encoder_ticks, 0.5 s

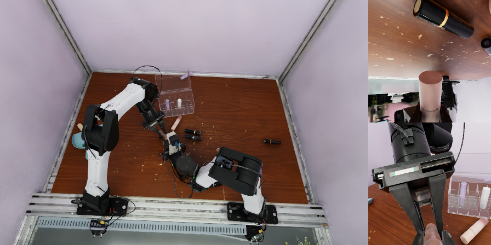R joints 69 113 36 78 37 3, 271 63 128, 87 50 0, 50 -87 -6, 18. L joints -21 126 104 -88 39 -50, 296 80 104, -46 -49 -74, 62 -77 13, 18. Camera -107 -17 898, 51 0 -86, 4 -100 2
2829,3328,2456,2934,2466,2081,18,1810,3479,3235,1049,2488,1476,18

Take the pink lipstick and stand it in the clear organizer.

2829,3328,2455,2929,2466,2080,14,1810,3478,3235,1049,2488,1476,37
